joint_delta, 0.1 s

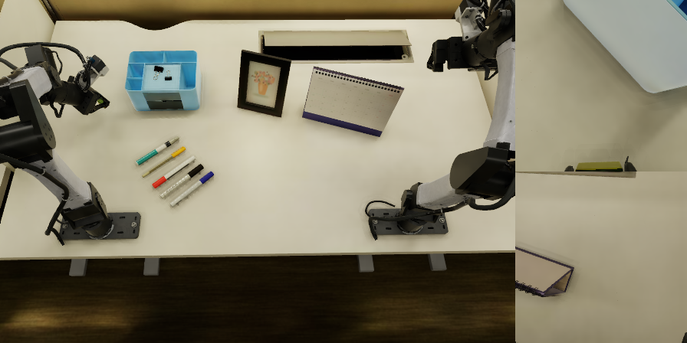R joints -12 78 99 -85 -5 -12, 277 -444 299, 46 -1 -89, 2 -100 2, 92. L joints 18 96 58 -35 31 54, 353 430 63, 41 -39 -82, -65 -76 4, 27. Camera -303 12 972, 42 -2 -91, -2 -100 1

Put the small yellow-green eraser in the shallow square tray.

L476439608389506469496
